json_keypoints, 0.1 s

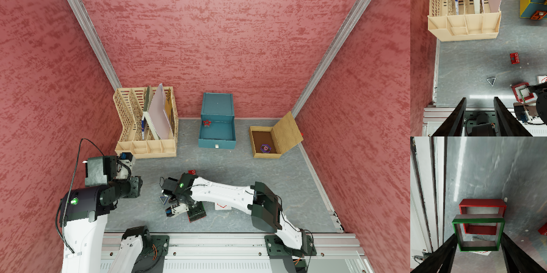R 132 93 62, -4 -10 -99, 94 33 -7, 69. L 177 321 235, 51 0 -86, 1 -100 0, 48. Camera -47 59 799, 63 -1 -78, 0 -100 1
{"right": {"points": [136.1, 104.9, 181.6, 90.0, 78.1, 65.4, 173.3, 107.6, 59.2]}, "left": {"points": [116.1, 321.2, 338.1, 177.1, 287.3, 234.7, 176.7, 355.7, 234.6]}}

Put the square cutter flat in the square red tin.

{"right": {"points": [136.5, 106.9, 180.6, 110.1, 87.5, 62.8, 154.4, 103.4, 59.7]}, "left": {"points": [116.0, 321.4, 338.1, 177.1, 287.2, 234.7, 176.7, 355.7, 234.6]}}
